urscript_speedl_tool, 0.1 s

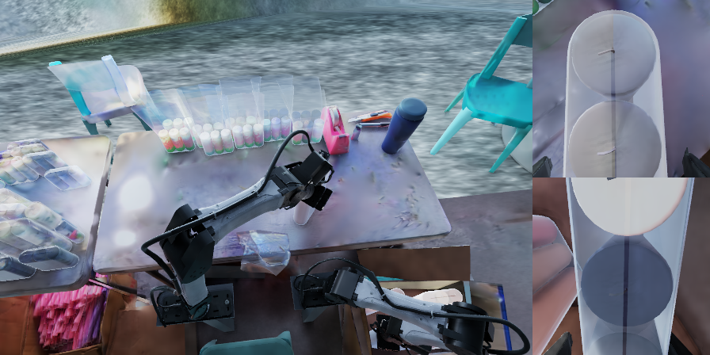R 386 1183 69, 14 99 0, -14 2 -99, 61. L 110 768 428, 31 83 46, 82 2 -57, 91. Camera 941, -2 85 52, 100 3 0

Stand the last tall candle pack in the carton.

speedl(in_tool([0.033, -0.006, -0.185, -0.01, 0.04, 0.00]), a=5) # right
rq_move(86) # right
speedl(in_tool([0.055, -0.019, -0.099, 0.04, 0.00, -0.04]), a=5) # left
rq_move(0) # left
